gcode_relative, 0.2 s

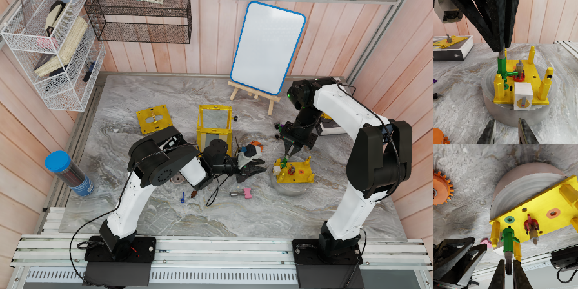R 277 -204 127, -23 15 -96, -53 -85 0, 6. L 261 -128 68, 10 -98 -16, -100 -10 -1, 22. Camera -151 41 839, 54 -2 -84, 1 -100 2

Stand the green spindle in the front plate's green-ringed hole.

T1 G91 G1 X0.1 Y0.0 Z-2.4 A0.0 B0.0 C0.0 S0.0
T2 G91 G1 X0.0 Y0.0 Z0.0 A0.0 B0.0 C0.0 S23.8
